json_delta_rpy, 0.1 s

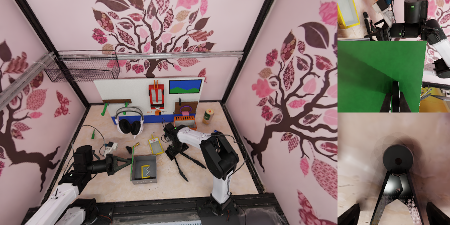R 284 -126 16, 0 0 -100, 56 -83 0, 87. L 186 129 172, 20 -96 -21, 1 -21 98, 8. Camera -73 -51 817, 66 -4 -75, -5 -100 1

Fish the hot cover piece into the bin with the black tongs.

{"right": {"position": {"x": -0.2, "y": -1.3, "z": 0.2}, "rotation": {"roll": -0.3, "pitch": -0.1, "yaw": 0.0}, "grip": 0.91}, "left": {"grip": 0.00}}
